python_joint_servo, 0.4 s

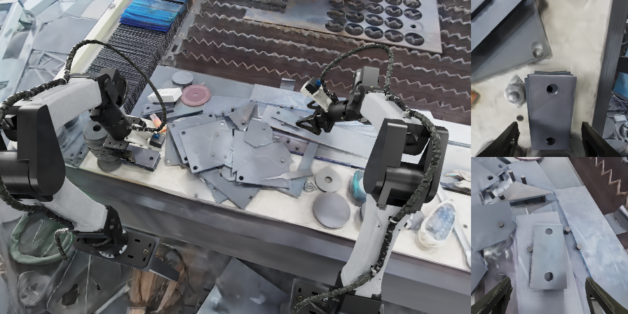R joints 5 131 99 -36 -46 -60, 491 -119 59, 19 73 -65, 96 -27 -2, 77. L joints 14 91 56 -59 9 104, 244 316 57, -2 -16 -99, -100 -1 2, 66. Camera -60 -54 753, 45 13 -88, 27 -96 0
right.servo_j([0.082, 2.289, 1.720, -0.630, -0.797, -1.048])
right.gripper.move(0.077)
left.servo_j([0.245, 1.583, 0.985, -1.033, 0.152, 1.815])
left.gripper.move(0.066)

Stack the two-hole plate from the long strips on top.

right.servo_j([0.087, 2.307, 1.740, -0.642, -0.796, -1.039])
left.servo_j([0.307, 1.484, 1.405, -1.463, 0.235, 1.459])
